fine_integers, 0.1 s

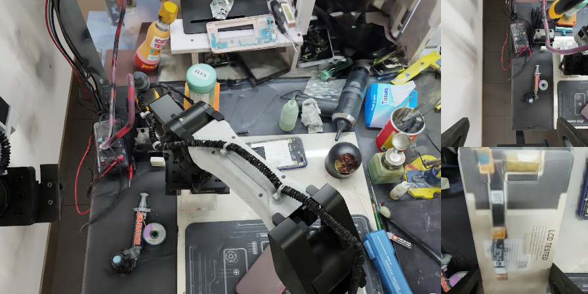R 369 45 52, 2 1 -100, -1 -100 -1, 70. L 279 268 303, 47 -2 -88, -2 -100 1, 94. Camera 61 17 811, 47 -2 -88, -5 -100 0
36942,4515,5243,-31310,179,-267,7002,27885,26834,30343,30310,-212,7594,9400

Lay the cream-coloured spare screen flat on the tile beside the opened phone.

37660,4526,3772,-31382,-95,-194,5904,27882,26832,30348,30309,-212,7595,9400
